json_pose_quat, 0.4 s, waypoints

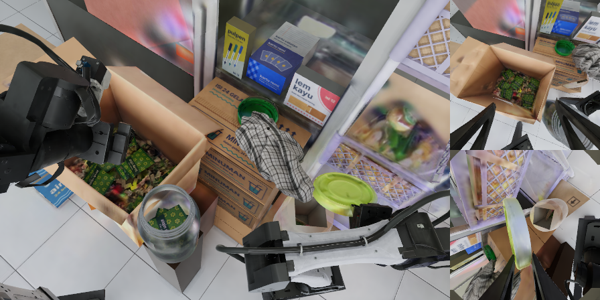R 103 -402 620, 64 -14 -76, -75 14 -65, 25. L 256 111 830, 63 -29 -72, -43 -90 -1, 91. Camera -81 -10 1297, 49 -15 -86, -16 -98 8
{"right": {"position": [0.103, -0.402, 0.620], "rotation": [0.215, -0.595, 0.725, -0.272], "gripper": 0.025}, "left": {"position": [0.256, 0.111, 0.830], "rotation": [0.078, 0.904, -0.206, 0.367], "gripper": 0.091}}

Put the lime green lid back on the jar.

{"right": {"position": [0.112, -0.428, 0.514], "rotation": [0.392, -0.709, 0.528, -0.255], "gripper": 0.019}, "left": {"rotation": [0.077, 0.904, -0.205, 0.368], "gripper": 0.092}}
